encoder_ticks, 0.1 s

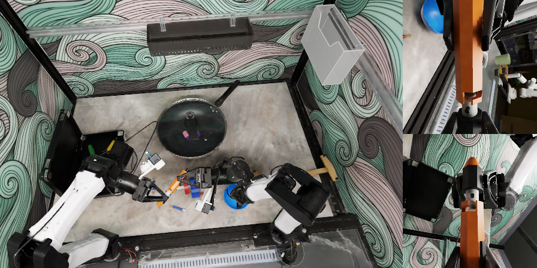R joints 44 93 22 85 -47 -102, 168 28 230, -3 99 16, -40 -16 90, 21. L joints -23 70 55 -71 62 15, 117 91 220, -32 -83 -46, -48 -28 83, 22. Camera -116 -31 968, 52 -2 -86, -9 -100 -3
2546,3104,2299,3019,1512,891,21,1782,2841,2671,1244,2759,2224,22

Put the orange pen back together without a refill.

2575,3109,2297,3017,1521,883,0,1784,2845,2678,1262,2767,2227,0
